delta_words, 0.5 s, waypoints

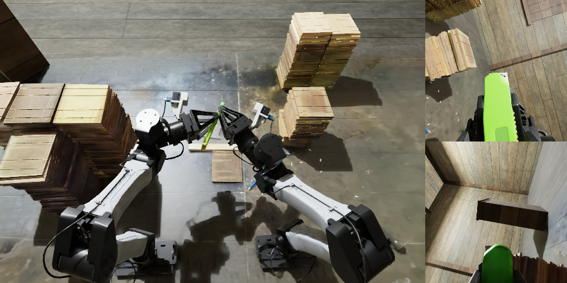R 21 552 446, -61 -21 76, -7 97 21, 27. L -4 557 423, 93 -1 38, 9 -96 -27, 48. Camera 875, -1 85 53, 100 1 0

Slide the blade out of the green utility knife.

R right 0 tipaway 0 close 27 L left 8 down 7 near 22 tipnear 1 open 1
